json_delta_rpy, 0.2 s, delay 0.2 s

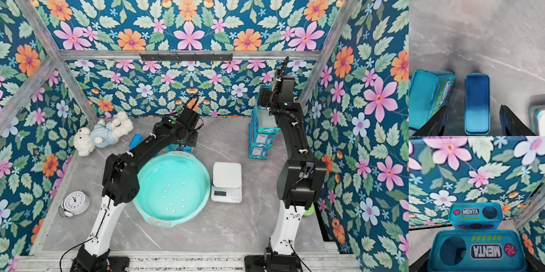R 594 -354 305, 88 -9 -47, -11 -99 0, 80. L 495 12 122, 49 -9 -87, -19 -98 -1, 59. Camera -112 -61 905, 63 -1 -78, -1 -100 0

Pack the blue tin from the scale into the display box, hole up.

{"right": {"position": {"x": 2.3, "y": -0.5, "z": -4.4}, "rotation": {"roll": 0.0, "pitch": -0.3, "yaw": 0.1}, "grip": 0.74}, "left": {"grip": 0.64}}
